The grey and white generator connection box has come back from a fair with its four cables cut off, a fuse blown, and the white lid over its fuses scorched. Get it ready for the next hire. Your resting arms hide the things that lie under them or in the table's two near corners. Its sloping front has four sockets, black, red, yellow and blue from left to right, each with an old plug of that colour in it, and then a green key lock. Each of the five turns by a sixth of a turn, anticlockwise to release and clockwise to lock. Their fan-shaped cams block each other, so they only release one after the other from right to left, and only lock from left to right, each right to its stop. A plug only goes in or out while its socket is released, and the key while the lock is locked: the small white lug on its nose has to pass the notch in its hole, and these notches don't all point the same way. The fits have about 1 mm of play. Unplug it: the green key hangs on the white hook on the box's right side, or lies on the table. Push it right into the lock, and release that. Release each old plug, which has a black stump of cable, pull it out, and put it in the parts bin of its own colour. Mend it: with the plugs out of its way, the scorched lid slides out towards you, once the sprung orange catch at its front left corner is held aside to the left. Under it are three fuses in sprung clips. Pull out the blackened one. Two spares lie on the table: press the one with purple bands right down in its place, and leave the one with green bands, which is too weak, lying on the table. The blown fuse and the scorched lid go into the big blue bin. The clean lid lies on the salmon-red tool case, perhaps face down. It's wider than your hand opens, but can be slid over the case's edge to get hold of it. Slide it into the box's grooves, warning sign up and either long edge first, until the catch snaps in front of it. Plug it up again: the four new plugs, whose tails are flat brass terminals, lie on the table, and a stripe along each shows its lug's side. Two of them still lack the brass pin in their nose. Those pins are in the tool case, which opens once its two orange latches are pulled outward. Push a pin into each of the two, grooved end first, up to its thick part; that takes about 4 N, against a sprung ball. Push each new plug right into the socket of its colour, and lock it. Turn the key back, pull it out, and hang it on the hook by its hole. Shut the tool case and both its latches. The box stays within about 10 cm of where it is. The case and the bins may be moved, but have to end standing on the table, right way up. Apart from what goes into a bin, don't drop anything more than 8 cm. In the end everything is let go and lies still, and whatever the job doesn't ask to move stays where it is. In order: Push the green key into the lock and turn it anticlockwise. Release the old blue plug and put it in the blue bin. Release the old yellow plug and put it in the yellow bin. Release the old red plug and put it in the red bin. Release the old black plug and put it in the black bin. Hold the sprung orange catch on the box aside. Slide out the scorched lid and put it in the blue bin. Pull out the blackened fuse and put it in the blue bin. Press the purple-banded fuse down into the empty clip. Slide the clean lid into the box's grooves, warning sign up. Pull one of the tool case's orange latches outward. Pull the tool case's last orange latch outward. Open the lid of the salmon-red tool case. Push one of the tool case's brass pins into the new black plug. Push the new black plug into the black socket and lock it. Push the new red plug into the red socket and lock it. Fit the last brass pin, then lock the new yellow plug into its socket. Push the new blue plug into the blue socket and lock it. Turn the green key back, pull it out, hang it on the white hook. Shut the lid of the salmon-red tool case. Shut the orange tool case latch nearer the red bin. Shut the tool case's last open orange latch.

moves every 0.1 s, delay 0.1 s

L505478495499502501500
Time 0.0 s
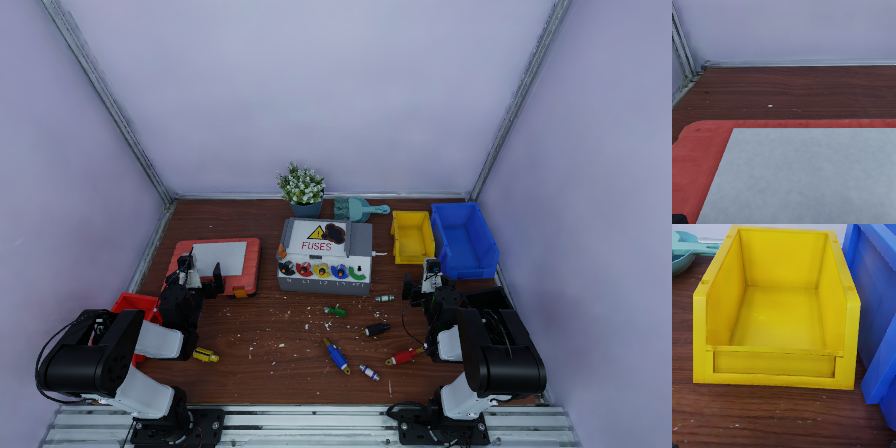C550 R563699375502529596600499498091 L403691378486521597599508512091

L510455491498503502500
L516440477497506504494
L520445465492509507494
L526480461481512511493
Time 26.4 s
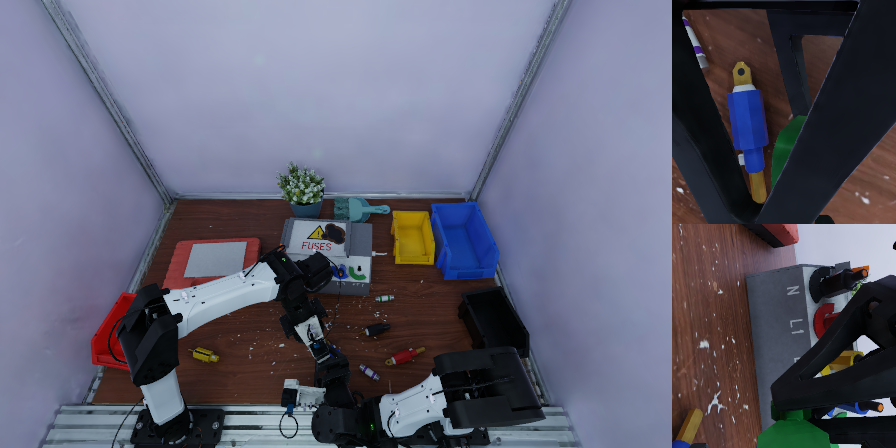C550 R488691318459519589516405527066 L488693321526592471412511453021

hold
hold
R501500500500500500460
R501500500500500500460
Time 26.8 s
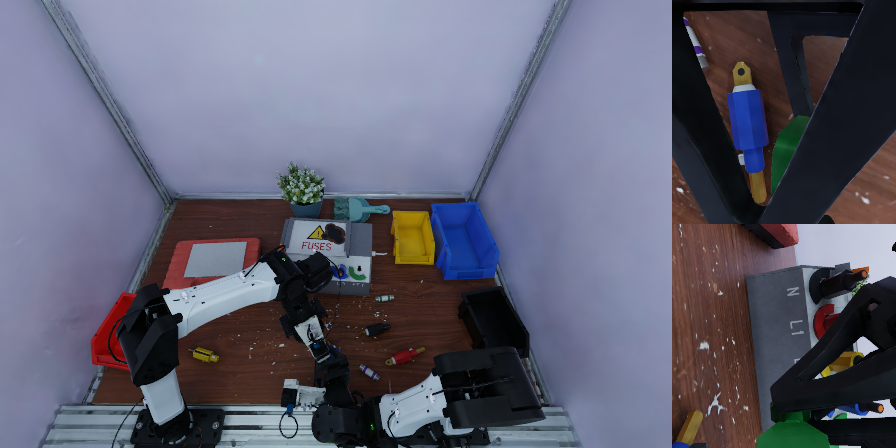C550 R488691318459519589516405527057 L488693321526592471412511453021

R500500500500500500470
R500501500500499499488
R500501500500499499488
R500501500500499499489
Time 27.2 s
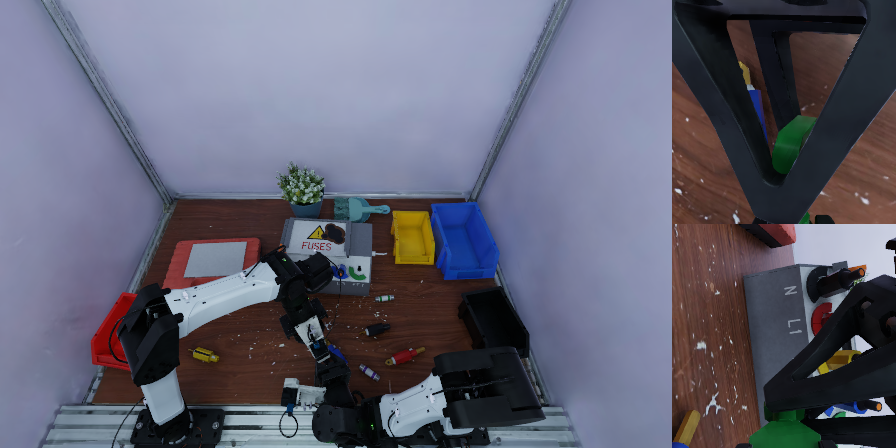C550 R489691318459518590517405527030 L488694321526592471412510453021

hold
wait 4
L500500501
L499500501
L499500501500500500524
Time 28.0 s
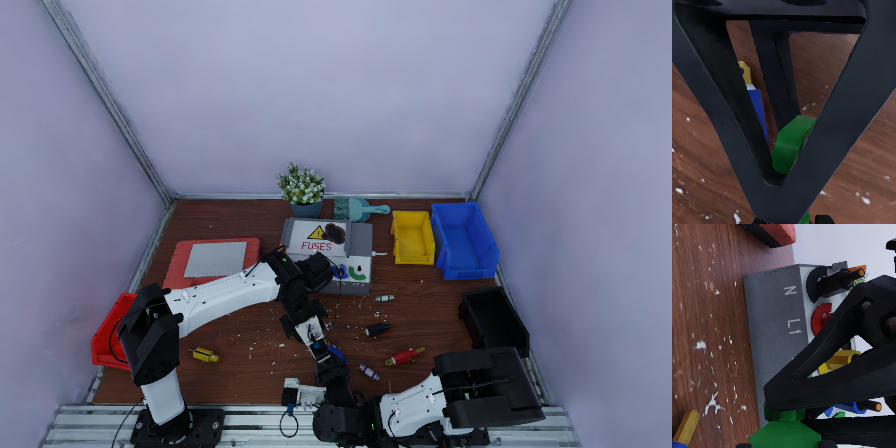C550 R489691318459518590517405527030 L488694321526592472412510453021

L500500500500500500524
L500500500500500500517
R500497500
R500496500500502502490
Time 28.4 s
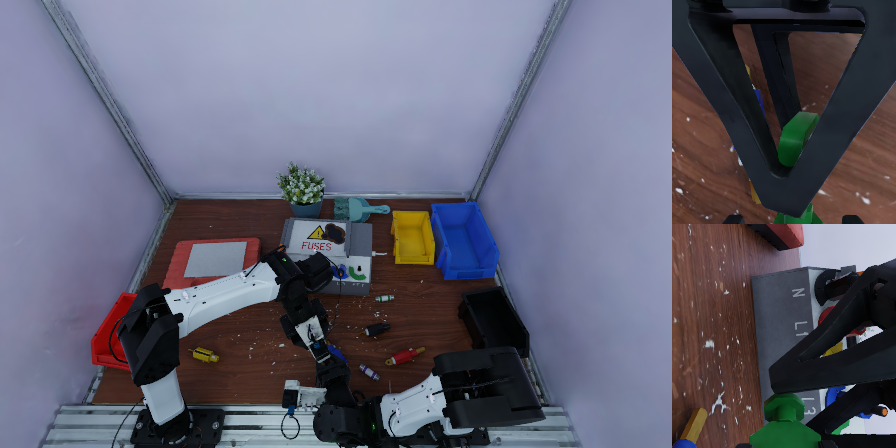C550 R488692318458520588514405528030 L488694321526592472412510453043

R500496501500502502490
R500496501500502502490
R499494500500502504490
R499494500500502504490 L495487503
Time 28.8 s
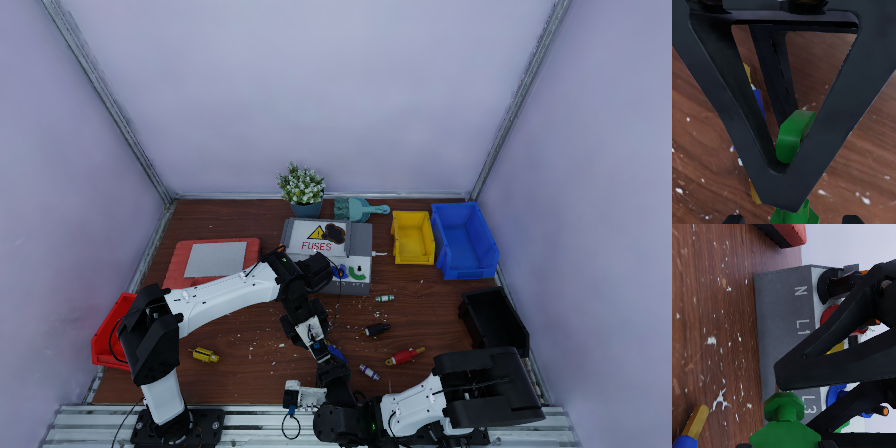C550 R489693318458520589512405528030 L488694321526592472412510453043

R498494500500502503490 L490473507
R498496500 L487467509501499501500
R502496505498504505490 L475467501503496502500
R506497510495507507490 L465471490505493504500
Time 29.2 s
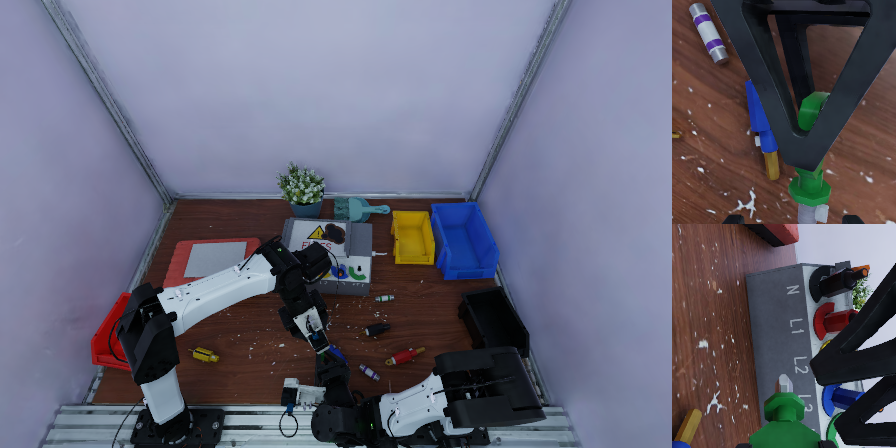C550 R489691318460519590516405527030 L487687324528592473413513452043

R508497513494509510490 L458472485507491505500
R509496516493510511490 L453477483509487506500
R511498516492511511490 L451486484509484507500
R511499515492510510490 L453494485508483508500
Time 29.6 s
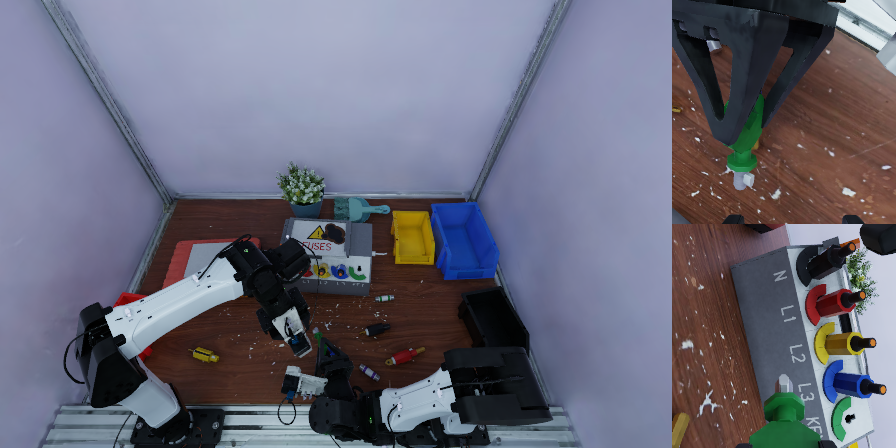C550 R491689322466519592529409530030 L477677320530594482416517448043

R510499515491511511490 L453498487509482507500
R511501516490511511490 L454501489510481506500
R509502514491509509490 L457503491510482506500
R510502514490509510490 L458505493511480504500
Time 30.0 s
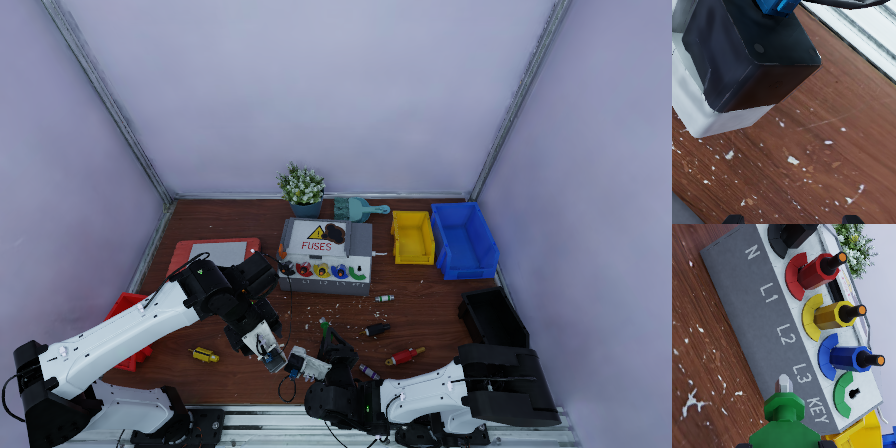C550 R494686328475522594545416531030 L463674314529596495424519438043

R510503515489510511490 L457508493511479504500
R508503513490508510490 L462510494510481503500
R508503513490509511490 L463512497511480502500
R509503514489509512490 L461516497511479502500
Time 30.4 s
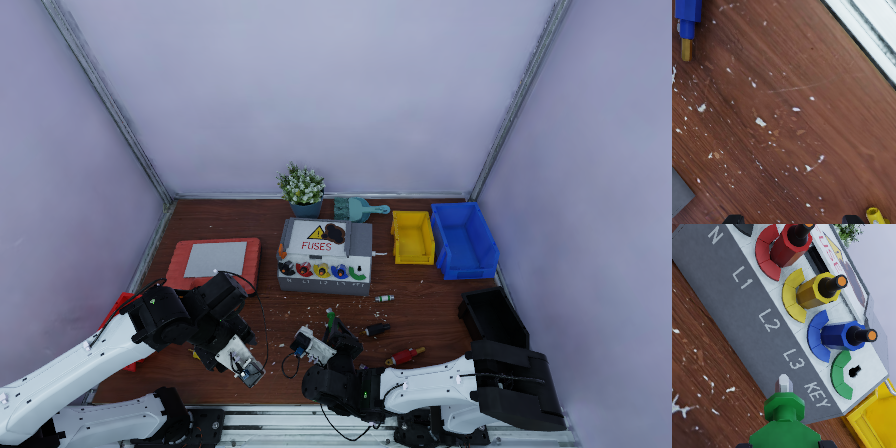C550 R498685333484526595559425531030 L451674310529595509435526428043

R507503512490508510490 L468516500509482502500
R508501513489509511490 L481510504507487502500
R509502514488510513490 L492505508504491502500
R512501518486512515490 L496507507502494503500
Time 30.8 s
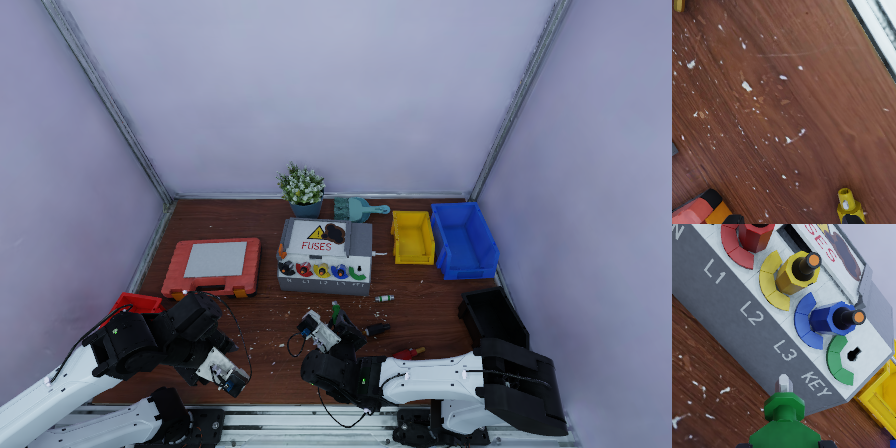C550 R501684338491532594571436528030 L443676308528594520446533423043

R513500519486513516490 L496507507502495502500
R512501518485513516490 L497506506502496502500
R511502517485513516490 L497506506502497502500
R511503517484513517490 L499504505502498501500
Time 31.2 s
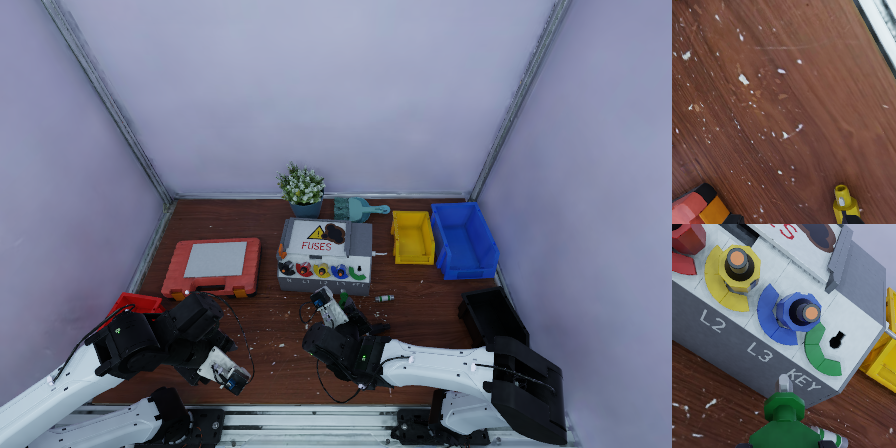C550 R505681345500540591586453521030 L442677309526594521447532421043

R511504517484513517490 L500502504
R511505516484513516490 L500500503
R510506516484512516490 L501500502
R508508514484511515490 L500500501
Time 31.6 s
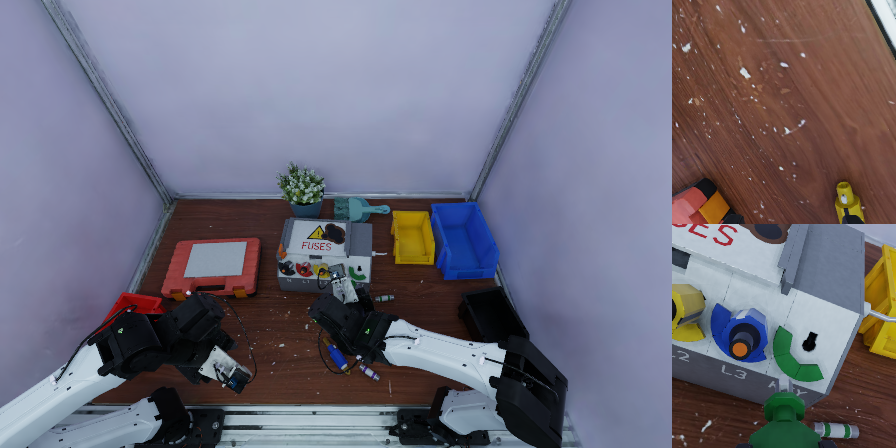C550 R510678353506550586596474509030 L442678310525594523448533421043

R507510511485510513490
R504511508486507510490
R501512503489504506490
R500511502490503505490
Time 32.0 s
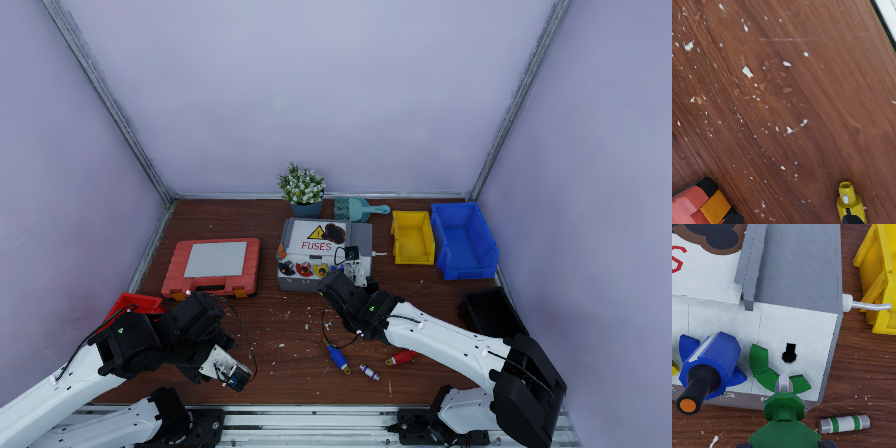C550 R514677358508559580599489498030 L442678310525594523449533421043

R500510502491502505490
R501508505491503505490
R501507505492503505490
R500507505492503505490
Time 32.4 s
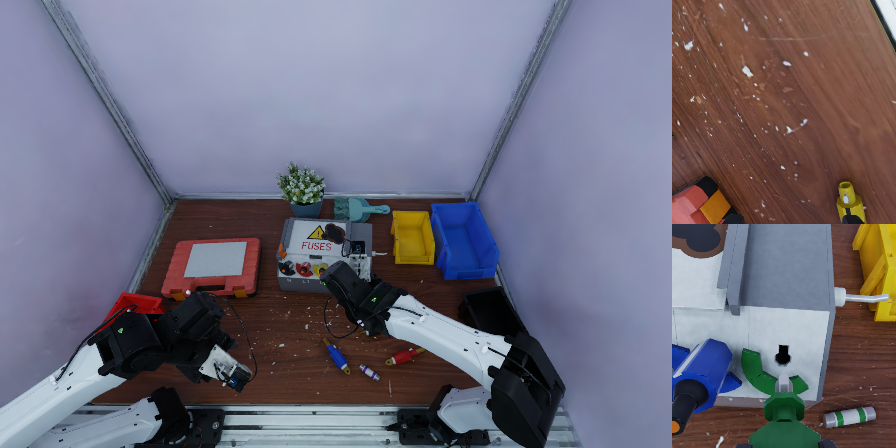C550 R515677359508564577600496493030 L442678310525594523449533421043

R500508504492502504490
R499509502493501502490
R498510500494500501490
R497510498495499500490
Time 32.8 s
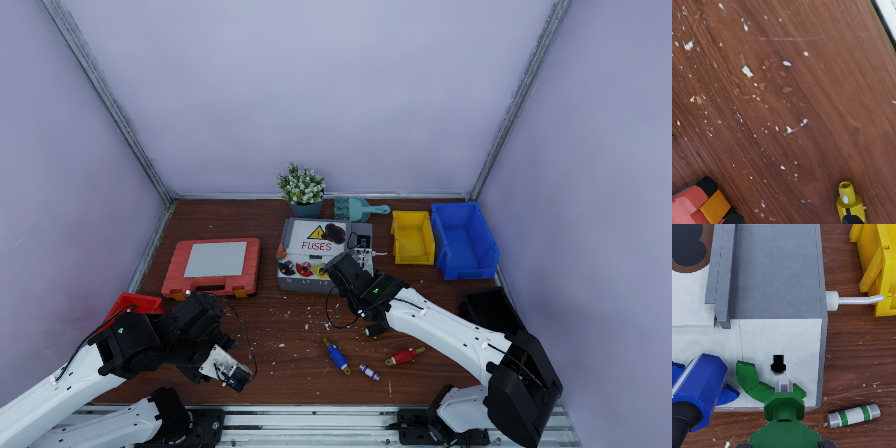C550 R516677361508567574599501488030 L442678310525594523449533421043

R498509499496498499490
R498508499496498499490
R498508499496498499490
R498507499497498498490
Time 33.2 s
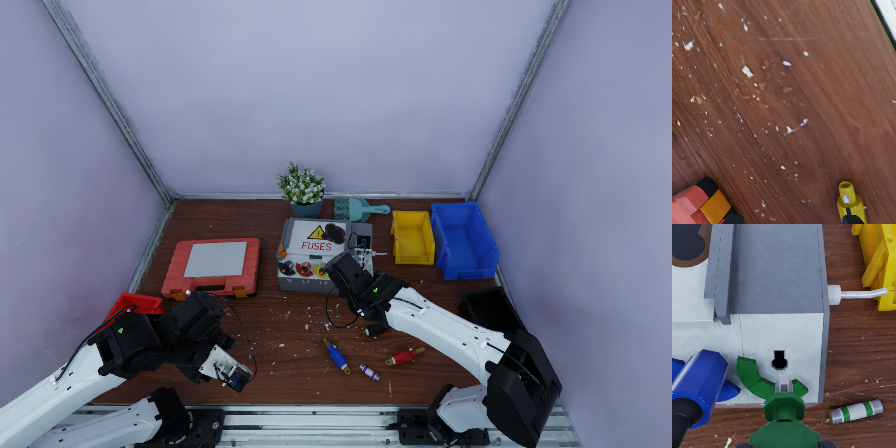C550 R516677361508568573599501488030 L442678310525594523448533421043

R498504500
hold
hold
hold
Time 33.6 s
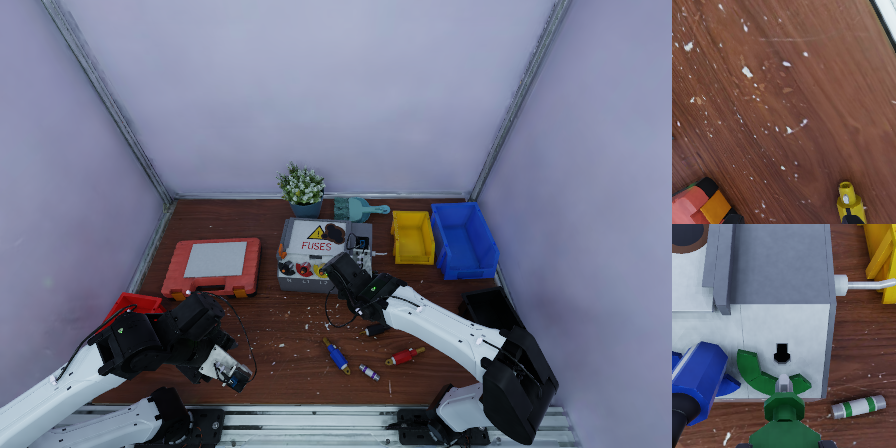C550 R516679360508570571599500489030 L442678310525594523448533421043

hold
hold
R500503504500500500490
R500506507499501500490
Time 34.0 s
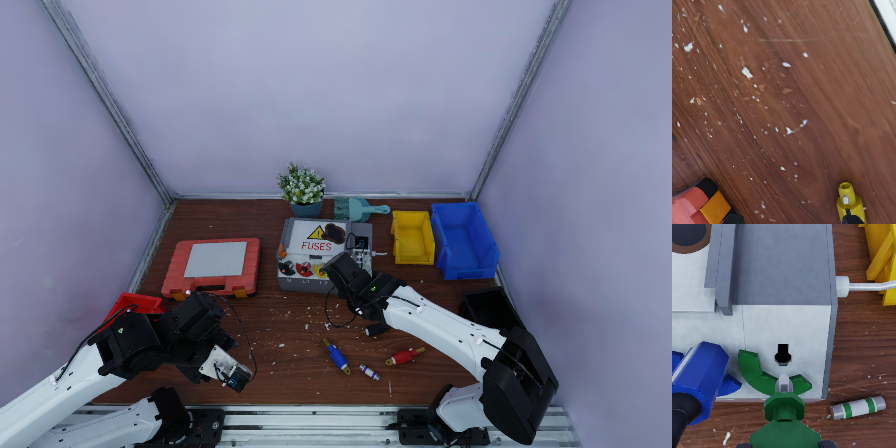C550 R516679360508570571599500490030 L442678310525594523448533421043

R500506508
R498505509
R497503509501501503490
R496502510501501503490
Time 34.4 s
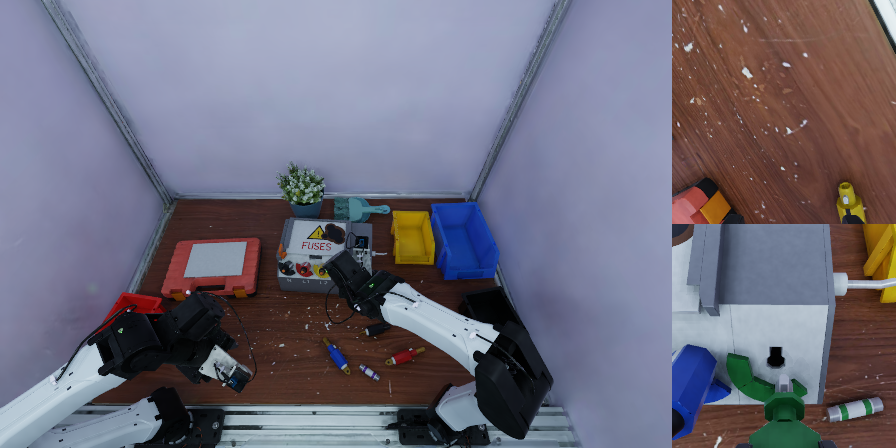C550 R516682362510571569599498489030 L442678310525594523448533421043

R496502509501501503490
R496500506
R496499504
R497498503
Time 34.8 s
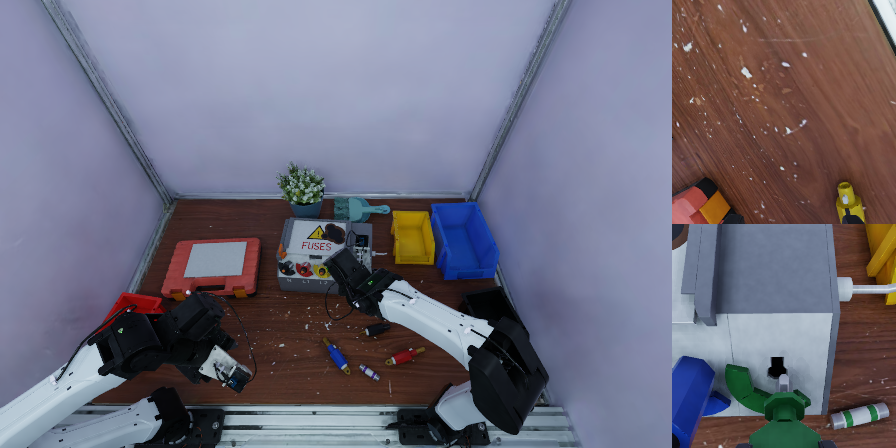C550 R516683364510572569599499488030 L442678310525594523448533421043

R497498503
R497499504
R498500504
R499501504
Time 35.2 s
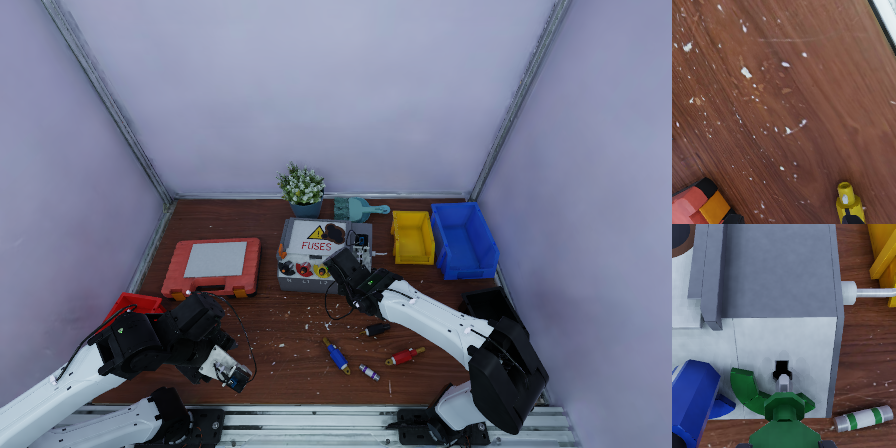C550 R516682364509571570599500488030 L442678310525594523448533421043

R500502503
R500502502
R500502501
R500502501
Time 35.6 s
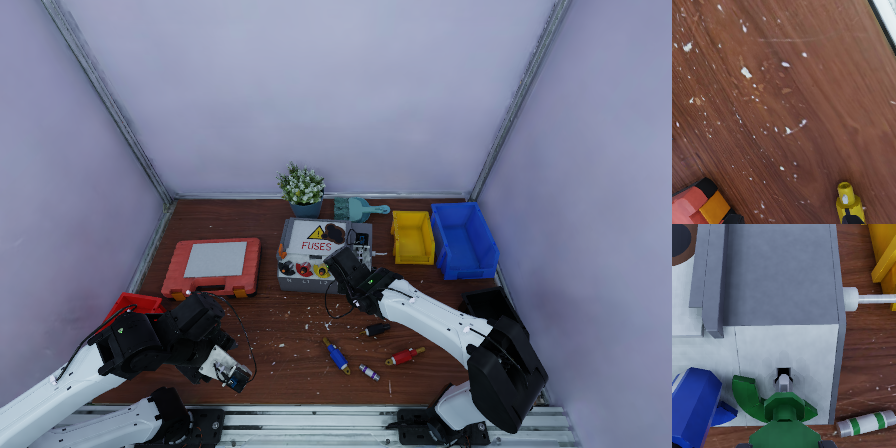C550 R516682365508571570599501488030 L442678310525594523448533421043

R500502500
R500502500
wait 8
R501504498499500499490
R502506496497500498490
R503508495496499498490
R504509493495499497490
